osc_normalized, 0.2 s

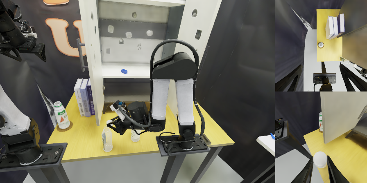R 136 22 219, 45 80 -39, 85 -52 -9, 32. L 272 357 494, 45 -1 -89, 0 -100 2, 92. Camera -320 -18 683, 84 -15 -52, -14 -99 7

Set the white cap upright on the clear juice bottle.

[-0.030, -0.006, -0.012, -0.012, -0.030, 0.041, 1.00, 0.000, 0.000, 0.000, 0.000, 0.000, 0.000, -1.00]
